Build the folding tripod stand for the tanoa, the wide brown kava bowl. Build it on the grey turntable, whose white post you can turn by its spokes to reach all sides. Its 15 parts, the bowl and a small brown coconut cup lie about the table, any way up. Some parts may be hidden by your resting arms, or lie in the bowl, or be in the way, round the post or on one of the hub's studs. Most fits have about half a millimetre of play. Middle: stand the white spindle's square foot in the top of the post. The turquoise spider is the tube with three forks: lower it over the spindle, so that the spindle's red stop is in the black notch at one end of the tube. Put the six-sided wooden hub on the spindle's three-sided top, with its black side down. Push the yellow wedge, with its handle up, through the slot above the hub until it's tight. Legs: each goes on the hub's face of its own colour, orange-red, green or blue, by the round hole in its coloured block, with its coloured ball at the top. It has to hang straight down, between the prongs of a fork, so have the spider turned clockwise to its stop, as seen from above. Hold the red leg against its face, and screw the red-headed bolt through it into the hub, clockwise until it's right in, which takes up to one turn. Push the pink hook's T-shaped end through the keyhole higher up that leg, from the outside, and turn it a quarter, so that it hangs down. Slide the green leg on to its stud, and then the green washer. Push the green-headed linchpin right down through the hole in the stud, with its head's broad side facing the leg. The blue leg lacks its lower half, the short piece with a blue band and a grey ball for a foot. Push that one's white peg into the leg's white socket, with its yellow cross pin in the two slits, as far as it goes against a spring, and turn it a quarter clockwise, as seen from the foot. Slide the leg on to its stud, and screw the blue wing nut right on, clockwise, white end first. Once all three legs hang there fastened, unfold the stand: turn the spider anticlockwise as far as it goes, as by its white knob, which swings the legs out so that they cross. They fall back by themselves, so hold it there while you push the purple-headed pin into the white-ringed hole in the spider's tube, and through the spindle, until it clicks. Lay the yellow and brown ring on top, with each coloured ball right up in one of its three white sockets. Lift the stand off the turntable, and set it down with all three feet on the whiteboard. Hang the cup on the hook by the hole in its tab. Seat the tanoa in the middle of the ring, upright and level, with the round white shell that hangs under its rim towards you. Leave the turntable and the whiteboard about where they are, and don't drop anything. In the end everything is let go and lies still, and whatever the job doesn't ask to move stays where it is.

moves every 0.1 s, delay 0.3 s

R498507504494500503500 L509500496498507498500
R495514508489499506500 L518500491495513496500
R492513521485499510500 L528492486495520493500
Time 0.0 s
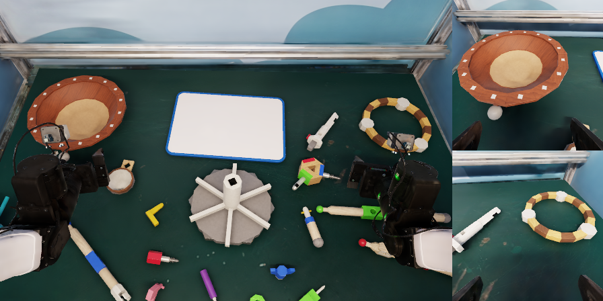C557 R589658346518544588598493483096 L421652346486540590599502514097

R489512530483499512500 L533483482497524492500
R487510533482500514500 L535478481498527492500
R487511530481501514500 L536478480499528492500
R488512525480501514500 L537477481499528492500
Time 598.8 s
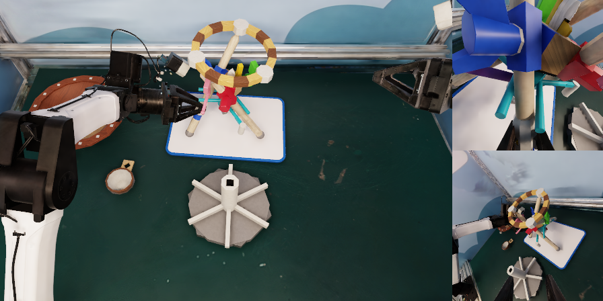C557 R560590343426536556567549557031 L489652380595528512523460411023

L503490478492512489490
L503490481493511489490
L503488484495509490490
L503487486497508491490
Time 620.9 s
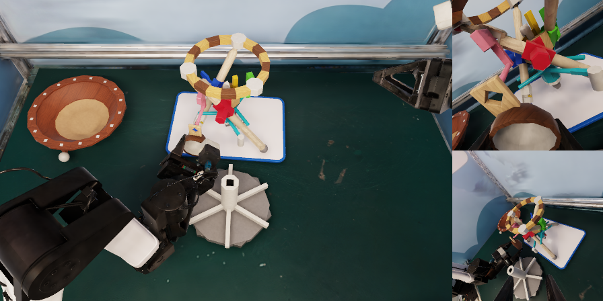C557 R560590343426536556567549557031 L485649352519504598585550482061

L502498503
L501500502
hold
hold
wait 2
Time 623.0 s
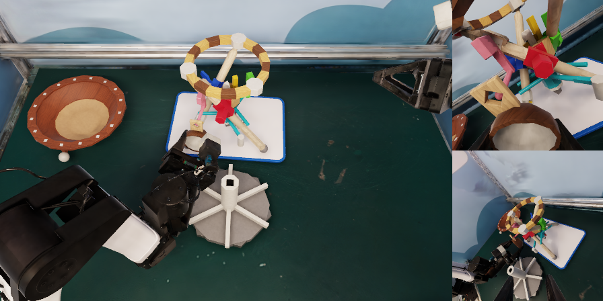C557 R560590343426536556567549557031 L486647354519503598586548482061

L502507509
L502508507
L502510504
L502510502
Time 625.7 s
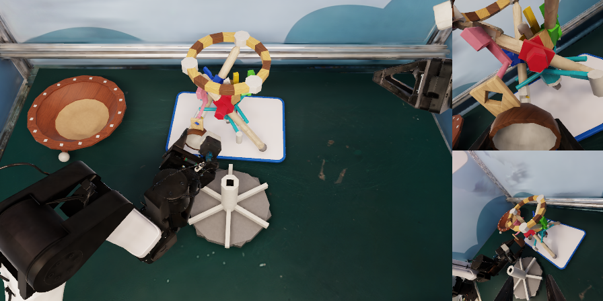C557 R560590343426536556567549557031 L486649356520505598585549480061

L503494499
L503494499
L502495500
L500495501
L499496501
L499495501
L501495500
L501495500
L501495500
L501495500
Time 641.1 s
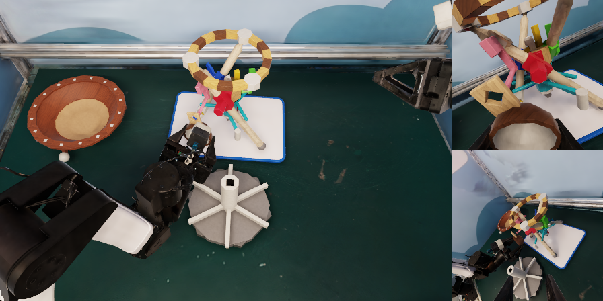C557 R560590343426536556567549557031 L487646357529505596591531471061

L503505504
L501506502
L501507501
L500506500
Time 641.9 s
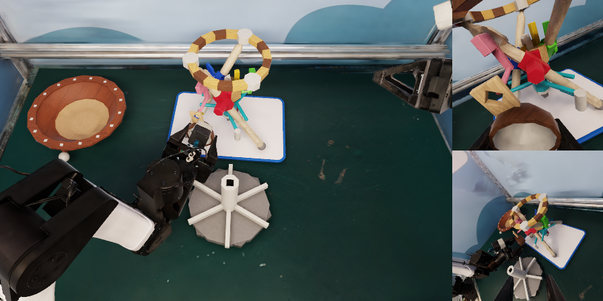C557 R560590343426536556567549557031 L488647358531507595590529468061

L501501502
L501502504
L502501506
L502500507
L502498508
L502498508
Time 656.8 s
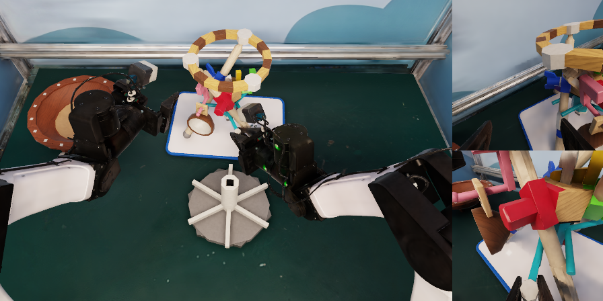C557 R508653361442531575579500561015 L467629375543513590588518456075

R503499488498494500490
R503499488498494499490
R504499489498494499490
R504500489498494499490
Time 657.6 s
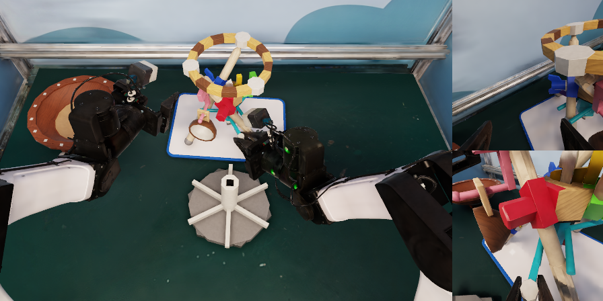C557 R509653358436530571574499567015 L467629375543513590588518456075

R500499494498498500490
R500499494498498500490
R500499495
R499499496
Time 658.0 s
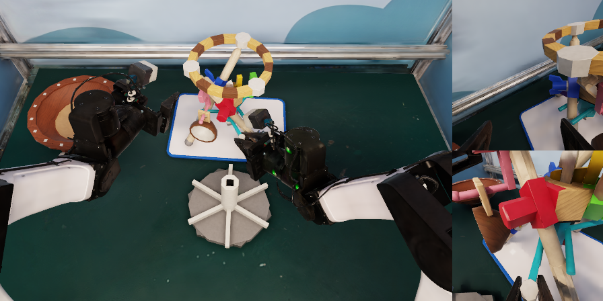C557 R510653358436531570574499567015 L467629375543513590588518456075

R499500498
R499500498
R498500499
hold
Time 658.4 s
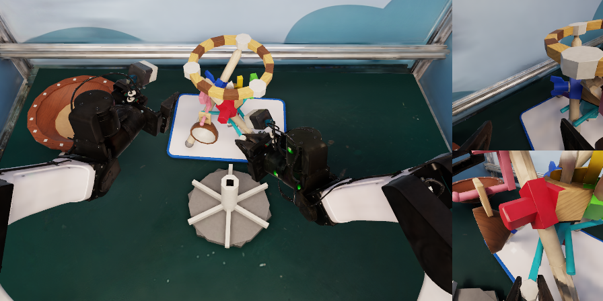C557 R510653357436532570573500568015 L467629375543513590588518456075

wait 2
R499500499500499500514 L502497488500506502500
R499500499500499500514 L503494477499513504500
R502499496500499500513 L499487464500517504500
R505492498 L495477456501519504500
R507488498504501501500 L496473454502520504500
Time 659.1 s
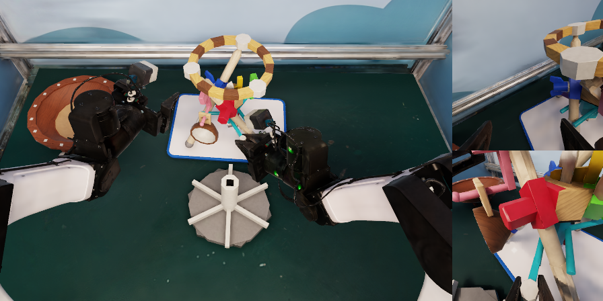C557 R510654356435533568572501569021 L467629374544513589587518454075

R510485495504501501500 L496473455503519503500
R512484493504501500500 L495478455502518503500
R514482492505501500500 L492482456501517503500
R518482491506501499500 L491479457502515503500
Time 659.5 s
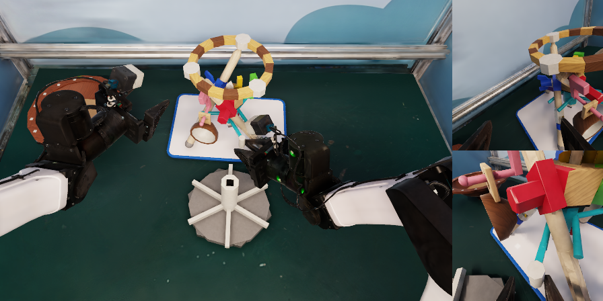C557 R511655353433535566571503570028 L464621364556512582579522442075

R522484489506501497500 L490477457503515503500
R522487490506501496500 L493481460503513502500
R519481484509499493500 L495486467502511502500
R516476478512497490500 L497492472501509502500
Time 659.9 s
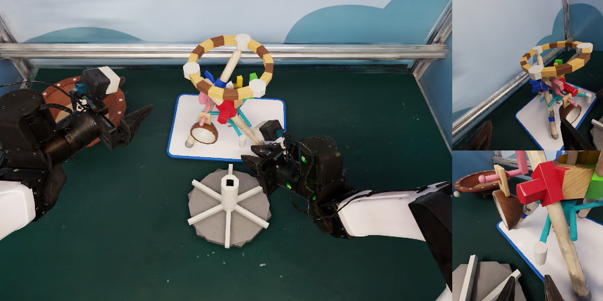C557 R515653347433536564570504571028 L460612354566510575570527434075

R514474476514496489500 L496495477500507502500
R507470476517495487500 L498498482499505501500
R500471476519495484500 L501500487499504500500
R498479484515497486500 L503503490498504500500
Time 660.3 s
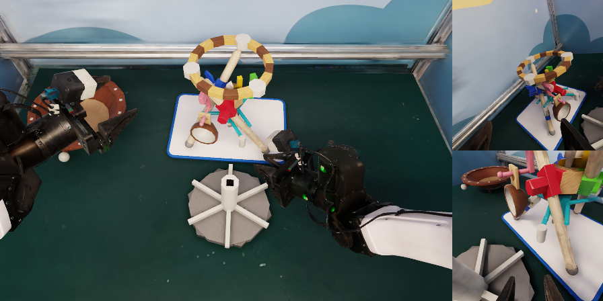C557 R521649339433537564568497573028 L456605347572507570565532431075

R493478485517497485500 L502503492498503500500
R492479487519498484500 L501503492
R486475485523497483500 L501503493
R483471487525497483500 L501502494
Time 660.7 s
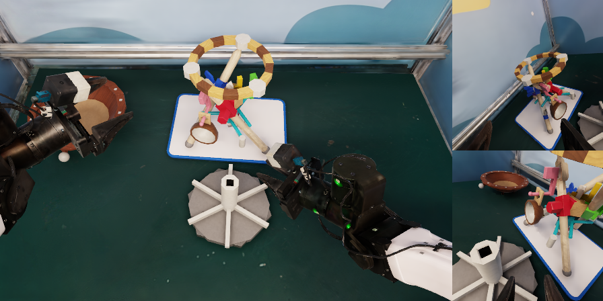C557 R520640330430534563560480577028 L456604345574507567562532429075

R481474492526498483500 L501501495
R479475496526499483500 L500501497
R475471501528499484500
R471467504530500486500
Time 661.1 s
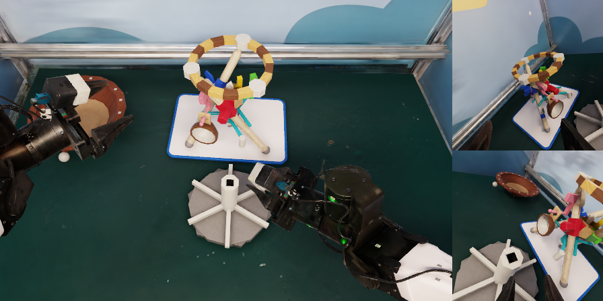C557 R514634321428533561548459578028 L456605343575507566561531427075

R468471509530500486500
R466476511530501486500
R463477516531502488500
R460475518531502489500
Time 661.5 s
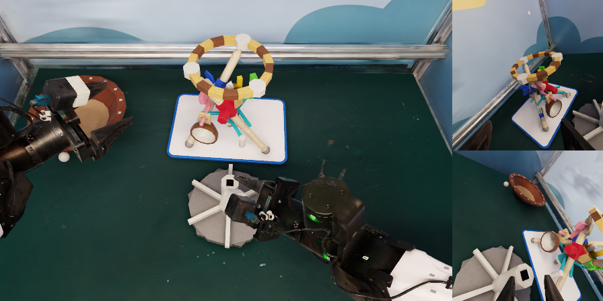C557 R504631316427532561531437571028 L456605343575508566561531427075

R458477522531502491500
R457479524530503492500
R467479523526504495500
R468482524523505496500
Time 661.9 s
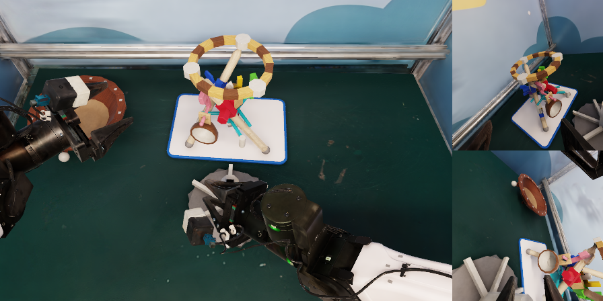C557 R492633316428532562514419558028 L456605343575508566561531427075

R467485526522505497500
R462489528522504497500
R462496528520504497500
R464498528518505497500
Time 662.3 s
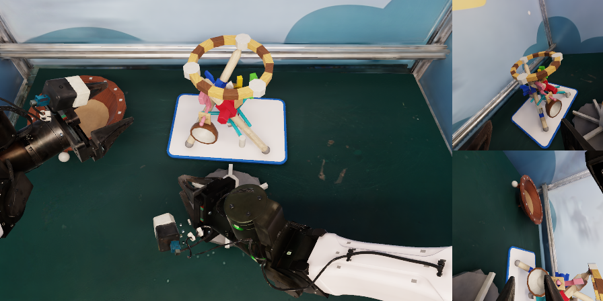C557 R481635319429529565502409542028 L456605343575508566561531427075

R464498529517505498500
R474492523515505500500
R475495524513506500500
R475499527512506500500
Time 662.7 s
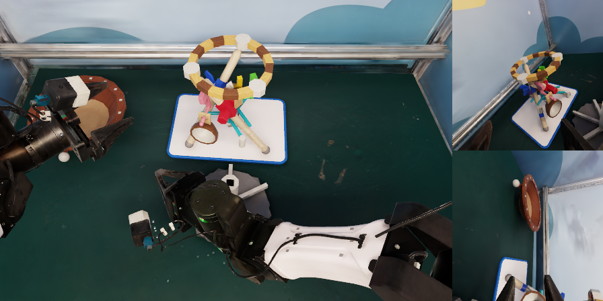C557 R469641326431527567493405531028 L456605343575508566561531427075

R468504532512507499500
R477503525511506500500
R479505525510506500500
R477506527509506500500
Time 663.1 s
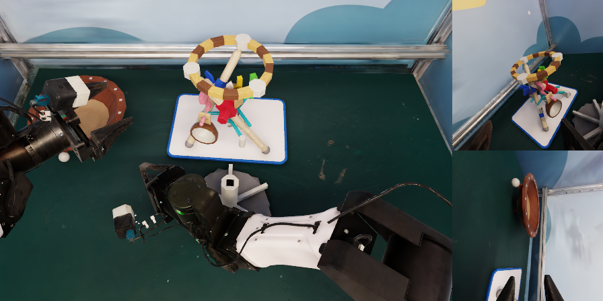C557 R460645332432524569490403524028 L456605343575508566561531427075

R470507532509507500500
R479505526508507500500
R482509526506507500500
R483511526506507500500
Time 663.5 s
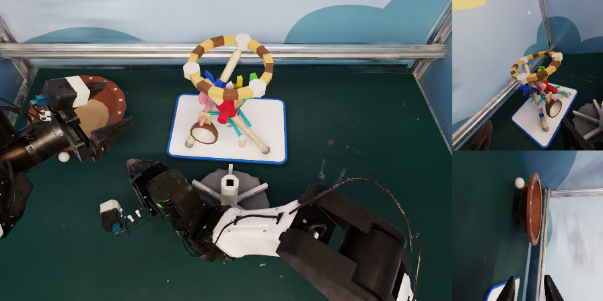C557 R452650338433523570487403519028 L456605343575508566561531427075

R479511528505507500500
R487510522504506499500
R491508519504506499500
R492505518504506500500
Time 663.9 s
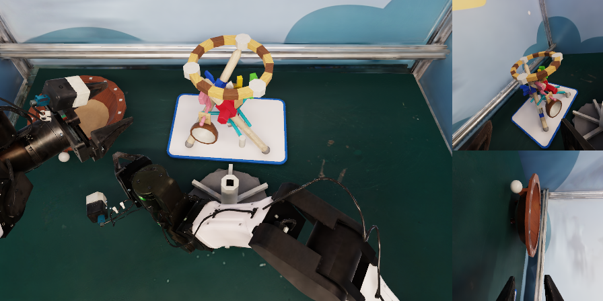C557 R443653343433520572487402516028 L456605343575508566561531427075

R491504519504506501500
R493506518504506501500
R496506516504506501500
R498505516504506501500
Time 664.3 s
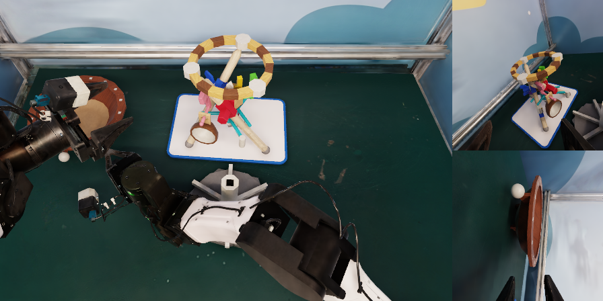C557 R438655346433520572487402515028 L456605343575508566561531427075

R498503516504506501500
R498502517504506501500
R498501518504507501500
R500502516504506501500
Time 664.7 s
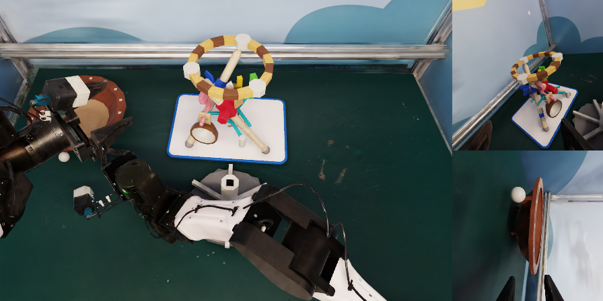C557 R435656348433519572487402515028 L456605343575508566561531427075

R503503514503506501500
R505504512503506500500
R505503512503506501500
R504502512503506501500
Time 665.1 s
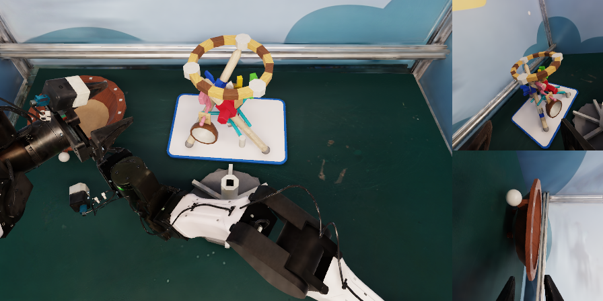C557 R433656350433518572488402514028 L456605343575508566561531427075

R504501512504506501500
R504501510503506501500
R504498507503504501500
R502494504502503502500
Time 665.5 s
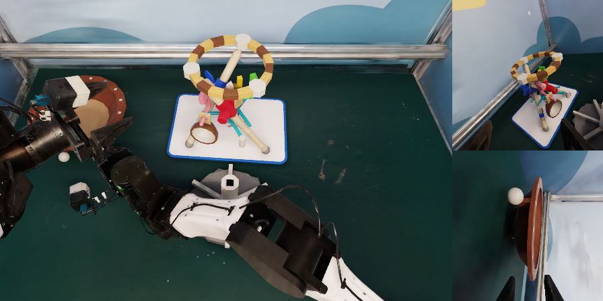C557 R433657351434519573488402514028 L456605343575508566561531427075

R500492502502501503500
R499493500
R499496500
hold
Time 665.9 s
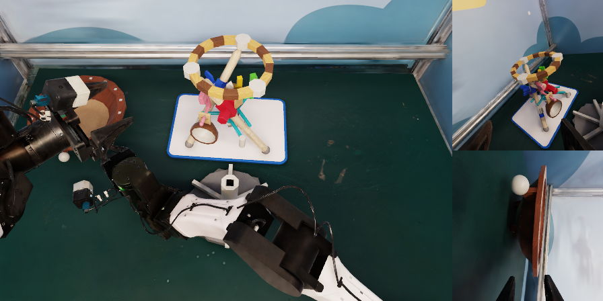C557 R434658353438518576487402513028 L456605343575508566561531427075

hold
hold
R495506504498499498500
R491512510497499496500
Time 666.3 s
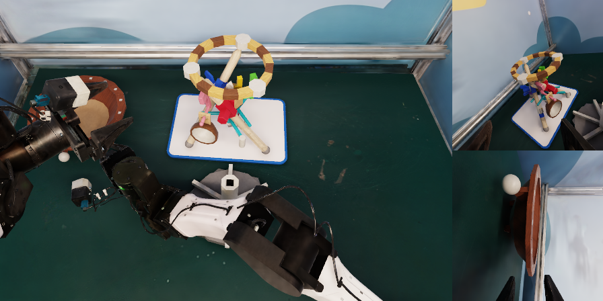C557 R434657353437516576489401512028 L456605343575508566561531427075

R492513509496499496500
R493517510496499495500
R493519509496499495500
R491517507496499496500
R492515506496498496500
